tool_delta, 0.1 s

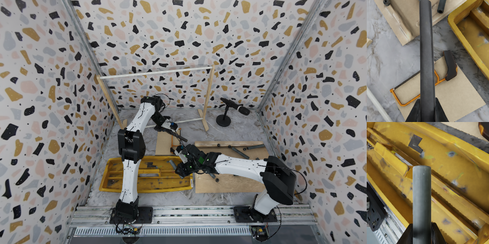R -15 783 313, -62 78 9, 69 48 54, 19. L -66 739 534, 52 84 -13, -52 19 -83, 14. Camera 894, 1 77 64, 100 -1 0

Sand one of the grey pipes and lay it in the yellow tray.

R491492501505485472481 L501498499501500501486
